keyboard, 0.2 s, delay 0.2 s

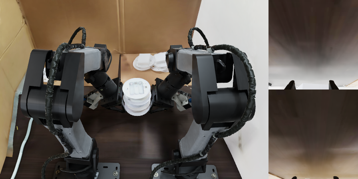R 63 653 475, -46 89 -1, -3 -3 -100, 43. L -38 654 478, 46 89 -3, 2 2 100, 42. Camera 709, 0 76 64, 100 0 0

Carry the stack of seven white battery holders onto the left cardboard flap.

R> a9 f3 w11 q1 j1 x1 L> a7 f4 w10 k1 q1 x1
